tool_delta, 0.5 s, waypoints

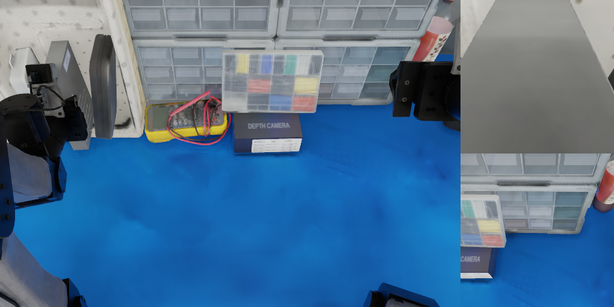R 273 387 402, -1 55 84, 100 1 1, 92. L -309 581 537, -6 28 96, 100 -1 7, 27. Camera 704, 1 81 58, 100 -1 0

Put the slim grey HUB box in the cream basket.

R500500500500500500500 L496500501501500501502
